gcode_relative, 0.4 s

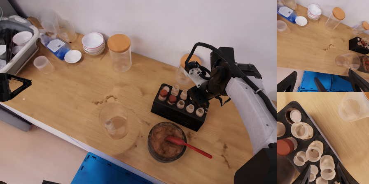R 438 -147 118, 22 21 -95, 65 -76 -2, 47. L 278 385 310, 65 -27 -71, -5 -95 31, 92. Camera 102 9 703, 47 9 -88, 19 -98 0

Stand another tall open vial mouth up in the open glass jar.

T1 G91 G1 X-0.1 Y0.0 Z-0.3 A0.1 B0.1 C-0.1 S47.8
